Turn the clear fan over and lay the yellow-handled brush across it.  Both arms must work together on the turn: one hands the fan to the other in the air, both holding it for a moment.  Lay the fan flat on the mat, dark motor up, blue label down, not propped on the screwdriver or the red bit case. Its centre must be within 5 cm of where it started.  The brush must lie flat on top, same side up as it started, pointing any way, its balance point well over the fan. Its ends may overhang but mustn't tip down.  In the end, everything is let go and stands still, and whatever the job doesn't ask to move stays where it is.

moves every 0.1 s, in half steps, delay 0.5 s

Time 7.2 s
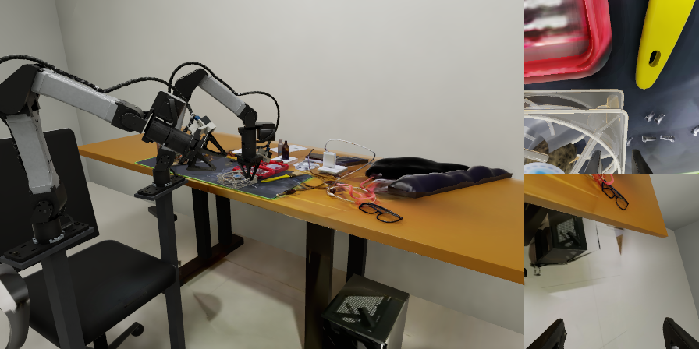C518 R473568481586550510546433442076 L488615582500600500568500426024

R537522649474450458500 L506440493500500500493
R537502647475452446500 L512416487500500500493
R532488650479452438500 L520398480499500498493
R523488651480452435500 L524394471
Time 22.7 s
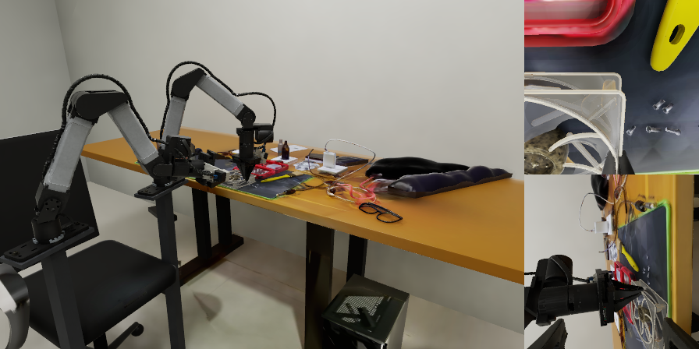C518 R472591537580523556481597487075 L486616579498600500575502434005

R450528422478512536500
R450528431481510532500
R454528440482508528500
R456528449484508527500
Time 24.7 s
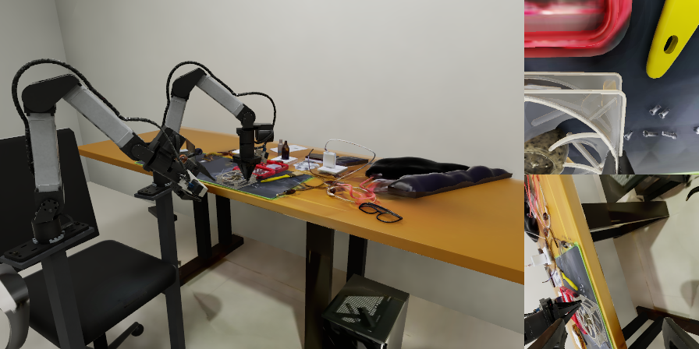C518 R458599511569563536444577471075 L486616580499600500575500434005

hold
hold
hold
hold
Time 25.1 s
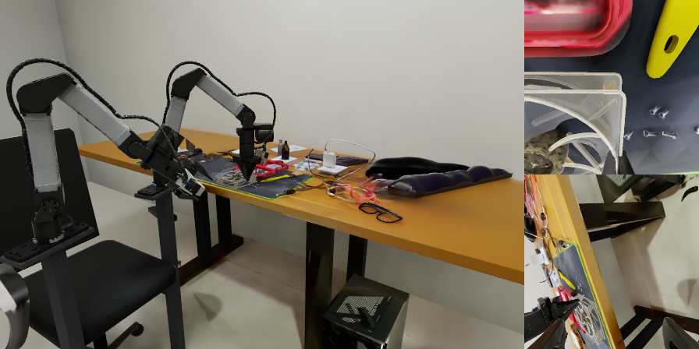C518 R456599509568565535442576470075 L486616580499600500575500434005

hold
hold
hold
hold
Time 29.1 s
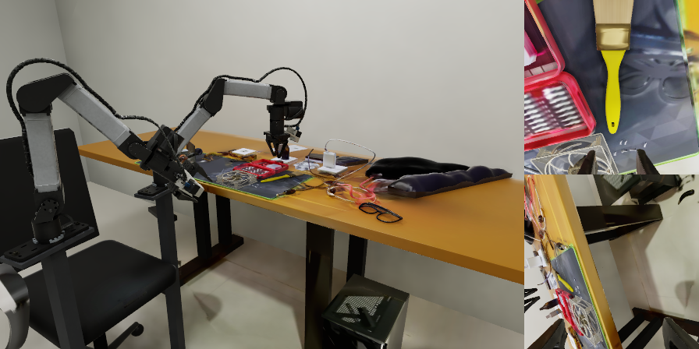C518 R456599509568565534442576470075 L516597596500600500553500415031

hold
hold
hold
hold
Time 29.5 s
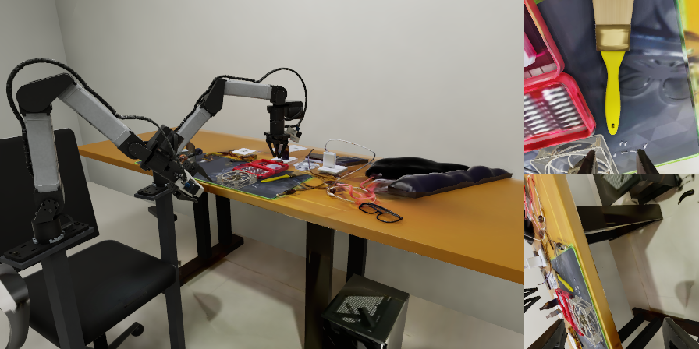C518 R456599509568565534442576470075 L516597596500600500553500415031

L512524508500500500519
L527550514500500500519
L536572520500502500511
L532554519
L528540518
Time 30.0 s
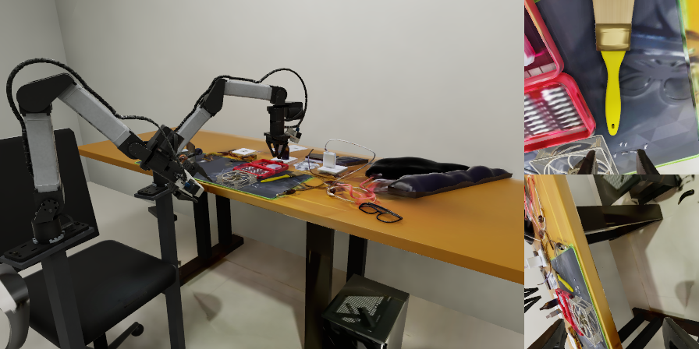C518 R456599509568565534442576470075 L516597596500600500553500415031

L528524520503498490500
L526526517503498490500
L519534515
L511532513
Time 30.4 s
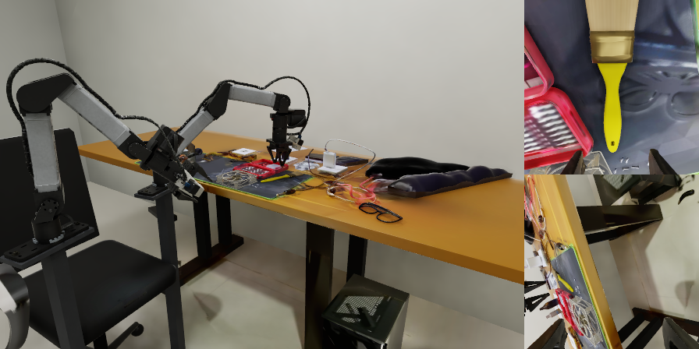C518 R456599509568565534442576470075 L518607597497600499552501415050

L506530510
L504524509
L502522509
L502522509
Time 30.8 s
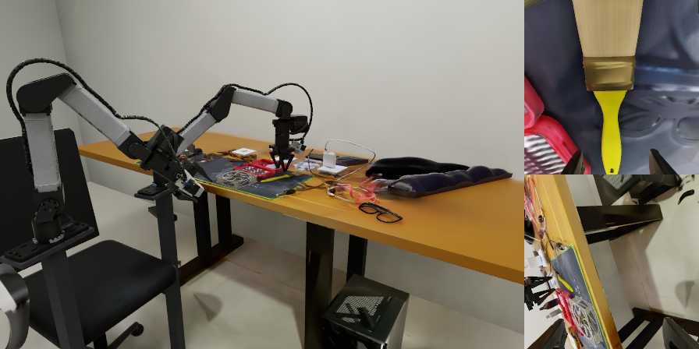C518 R456599509568565534442576470075 L521612598499600500552500414050

L502522509
L502524507
L500518506
L500512506
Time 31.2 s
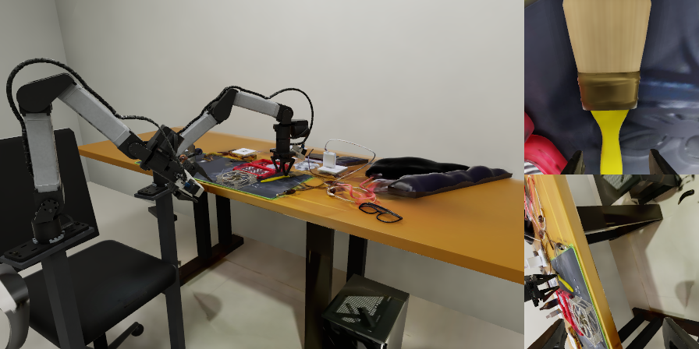C518 R456599509568565534442576470075 L522616599500600500552500414050

L500508506
L500504506
L500504506
L498504506
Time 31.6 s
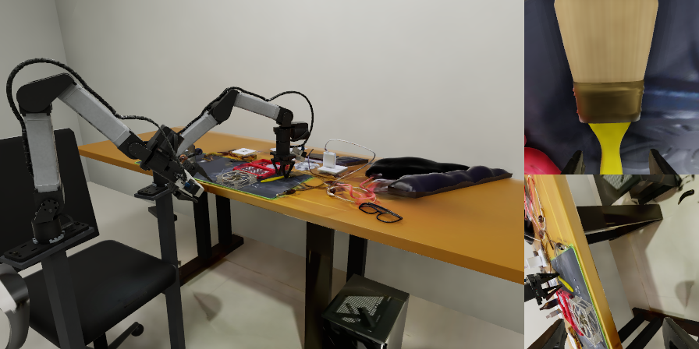C518 R456599509568565534442576470075 L522619599500600500552500414050

L498504506
L499502504
hold
hold
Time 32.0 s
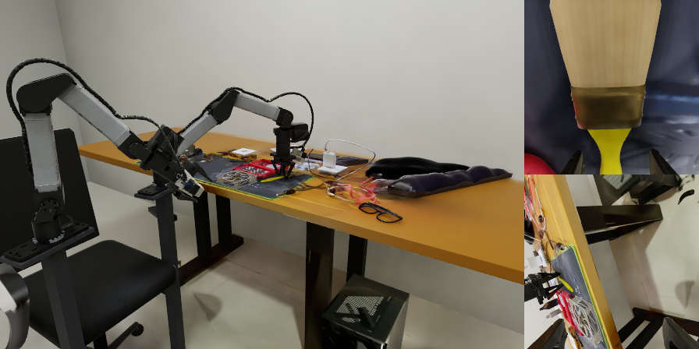C518 R456599509568565534442576470075 L522619599500600500552500414050

hold
hold
L500500500500500500460
L500500500500500500460
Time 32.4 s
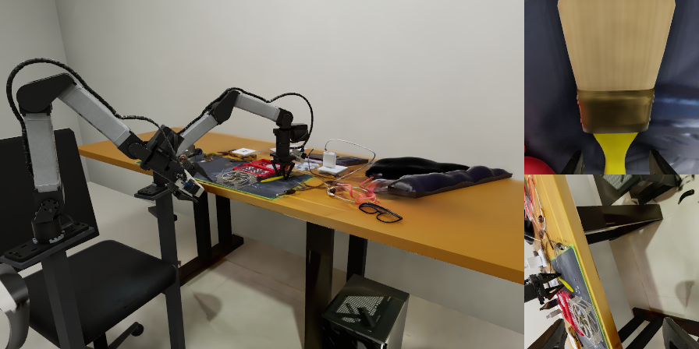C518 R456599509568565534442576470075 L522620600500600500552500415050

L500500500500500500468
L500498500500500500474
L500498500500500500474
L500500500500500500474
L490454497
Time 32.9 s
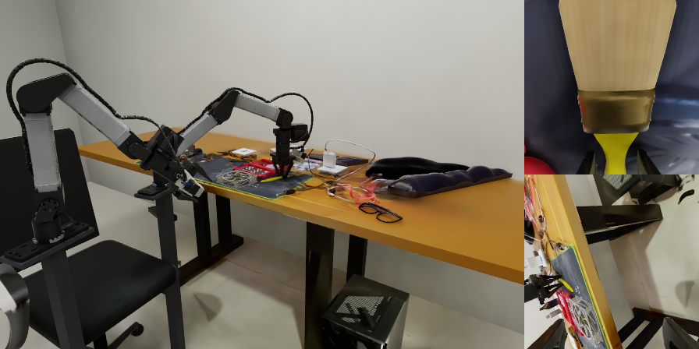C518 R456599509568565534442576470075 L522620600500600500552500415029

L481408495
L447382488
L422360481
L389376474502500492490
L373408472502500492490
L367452472502500492490
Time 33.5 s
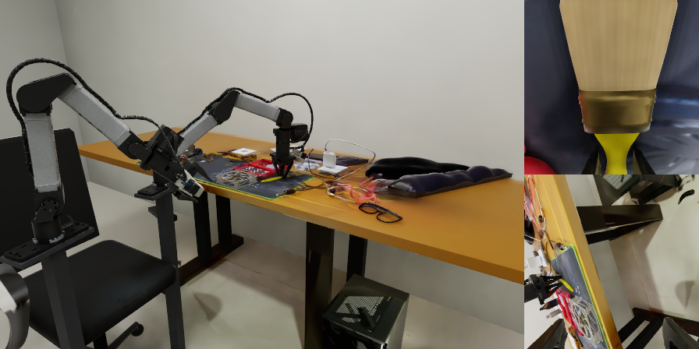C518 R456599509568565534442576470075 L521620599499600500552500415027

L376478475503502490490
L390492479503502488490
L402494480504502485490
L428496485504502485490
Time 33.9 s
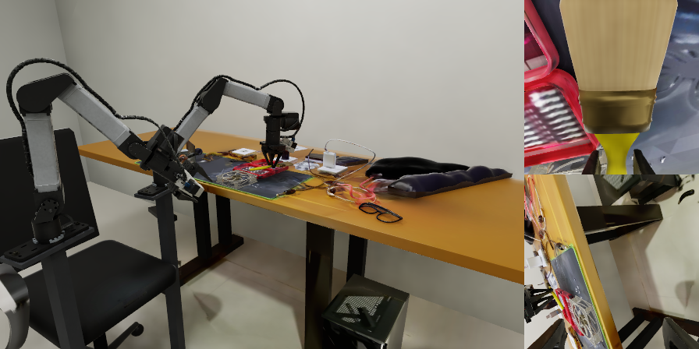C518 R456599509568565534442576470075 L507606596496600499552501415027

L445498489504502485490
L480494497504502486490
L498490501503500488490
L509486505503500488490
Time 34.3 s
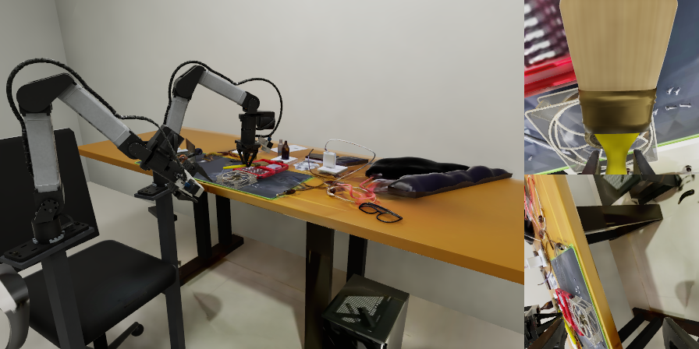C518 R456599509568565534442576470075 L483605590493600498553502415027

L508486502503500490490
L504486501502500492490
L502486501502500492490
L502486501502500494490
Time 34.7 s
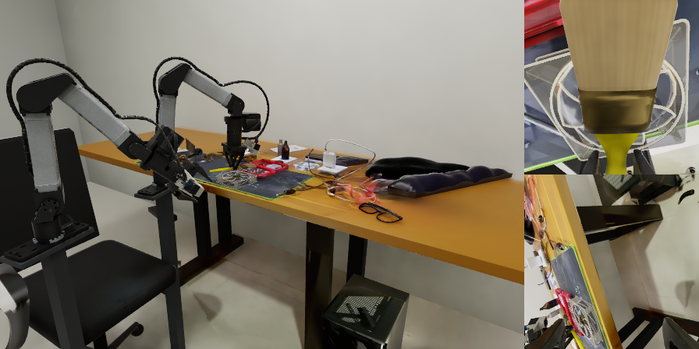C518 R456599509568565534442576470075 L472606588495600498552501415027

L502490501
L500496500
hold
hold
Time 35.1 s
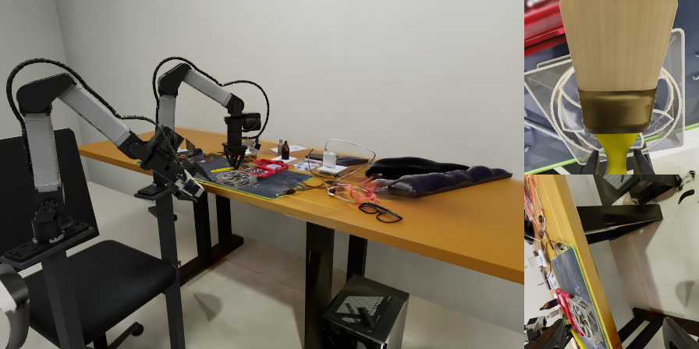C518 R456599509568565534442576470075 L473606588498600499552500415027

L500512500
L501524498
L501530498
L503532497
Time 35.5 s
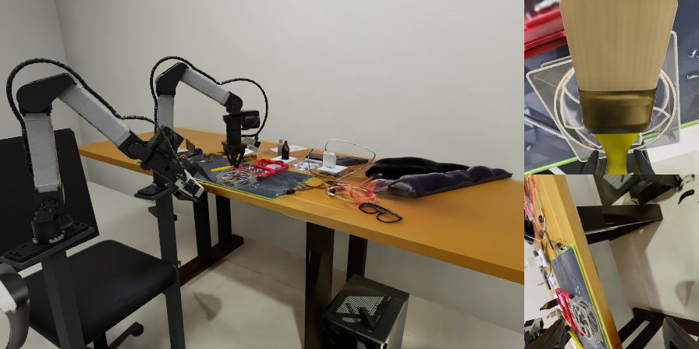C518 R456599509568565534442576470075 L474605588500600500552500415027

L505530497
L504530499
L503532497
L503534497
L501532496
L503524497
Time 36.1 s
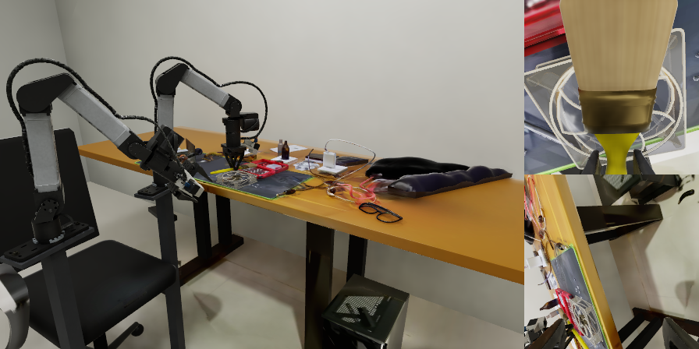C518 R456599509568565534442576470075 L473607588501600500552500415027

L503518497
L501516496
L499516496
L499516496
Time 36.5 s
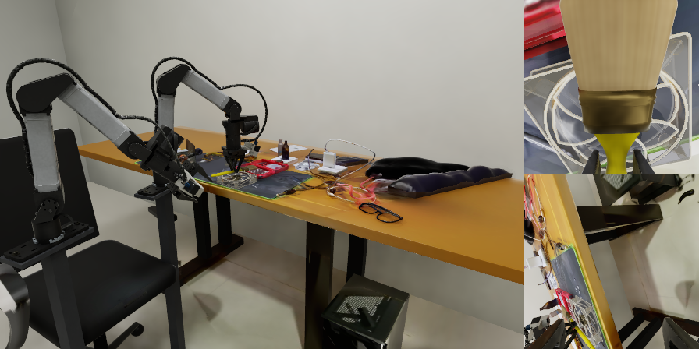C518 R456599509568565534442576470075 L474610588501600500552500415027

L499514496
L499508498
hold
hold
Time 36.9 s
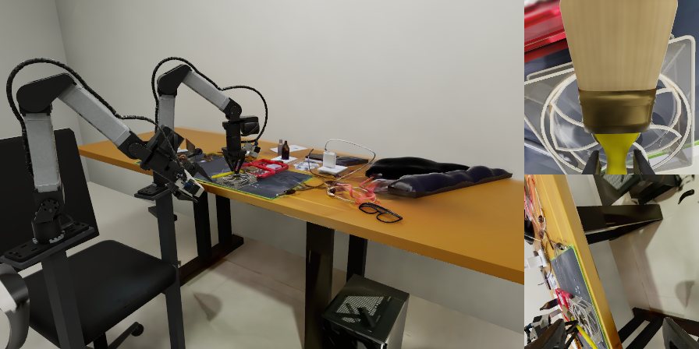C518 R456599509568565534442576470075 L474611589502600501552500415027

L498500499500500500524
L498500499500500500524
L498500499500500500522
hold
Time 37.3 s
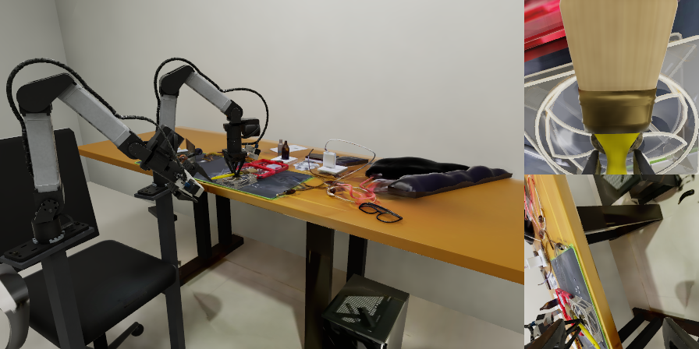C518 R456599509568565534442576470075 L474613589500600500552500415027

hold
hold
L500458500
L500416500
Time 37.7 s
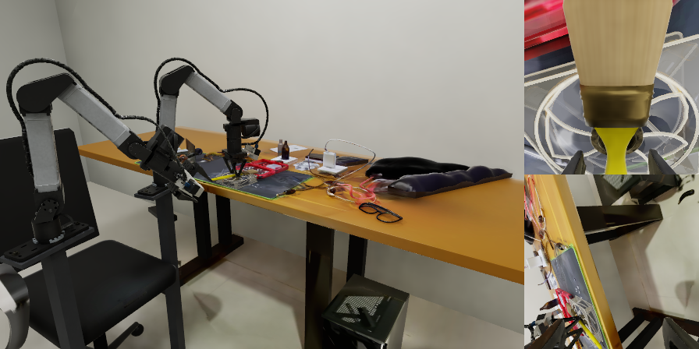C518 R456599509568565534442576470075 L474613589500600500552500415049

L502380501
L506360502
L495380497
L481404493
L475442491498500508500
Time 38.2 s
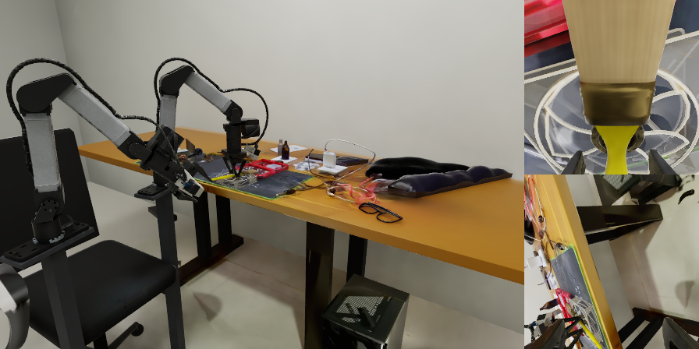C518 R456599509568565534442576470075 L473612588499600499552500415049

L479464492498500506500
L485478494
L495480497
L499480498
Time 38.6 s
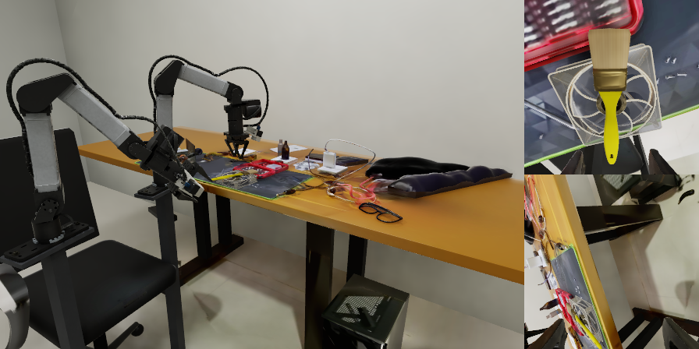C518 R456599509568565534442576470075 L477594590503600501552499415049

L502480499
L504486501
L504494501
hold
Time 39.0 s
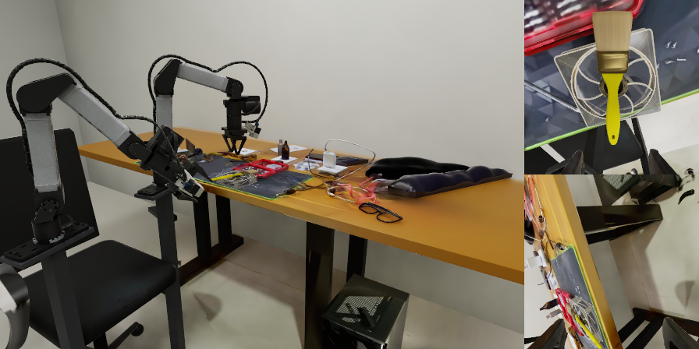C518 R456599509568565534442576470075 L474590589499600499552500415049

hold
hold
hold
hold
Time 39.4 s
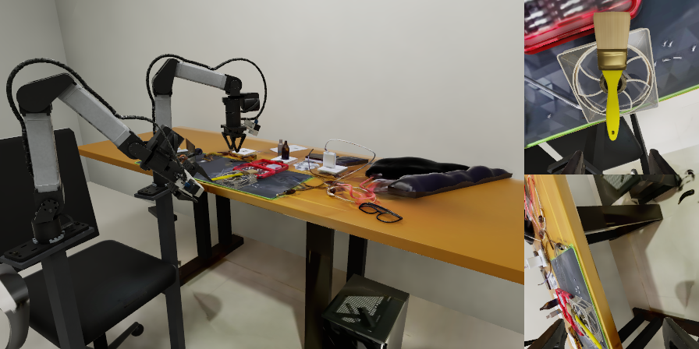C518 R456599509568565534442576470075 L474588588500600500552500415049

hold
hold
hold
hold
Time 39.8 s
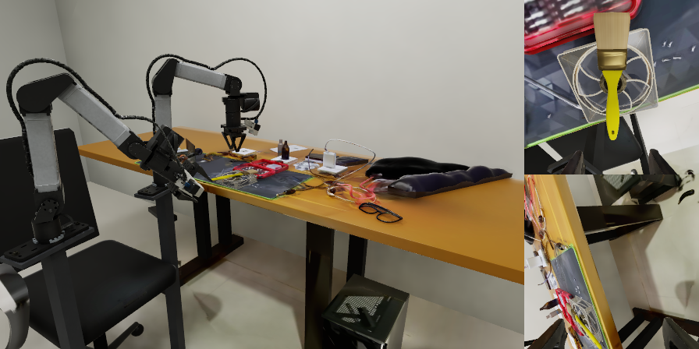C518 R456599509568565534442576470075 L474588588500600500552500415049

hold
hold
hold
hold
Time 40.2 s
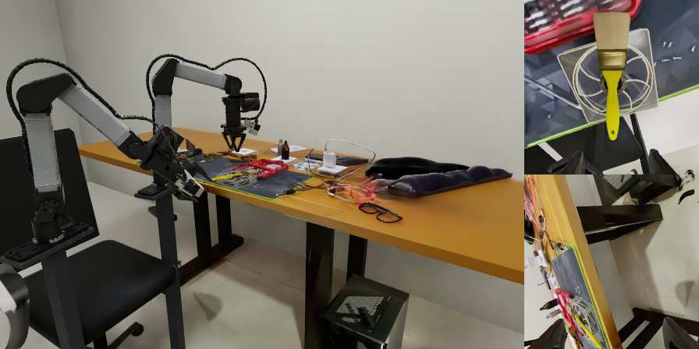C518 R456599509568565534442576470075 L474588588500600500552500415049

done
